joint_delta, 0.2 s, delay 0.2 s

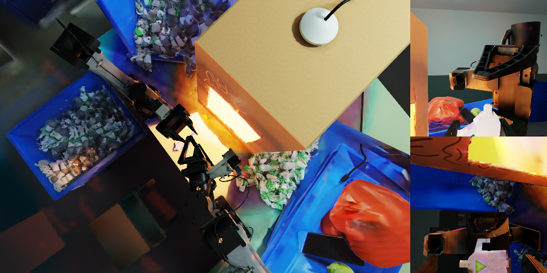R joints 91 51 54 -22 26 87, 70 -2 329, 43 86 -29, 5 -34 -94, 79. L joints -71 59 9 80 8 -4, 72 23 318, 14 -86 49, -99 -16 0, 36. Camera 79 -42 974, 4 6 -100, 80 -60 0

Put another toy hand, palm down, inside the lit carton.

R500520487533499499501 L500500500500500500494
